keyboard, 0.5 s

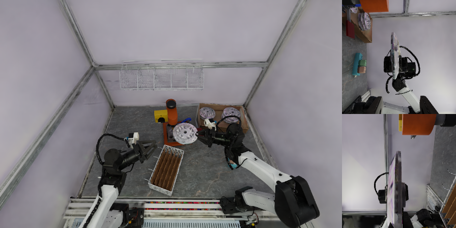R 115 609 394, -97 0 22, 0 100 1, 6. L -93 596 328, 86 -3 51, -1 -100 -5, 41. Camera 882, -1 75 66, 100 2 0

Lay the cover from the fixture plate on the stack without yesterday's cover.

R> d97 f26 w78 e9 l4 x6 L> a4 r2
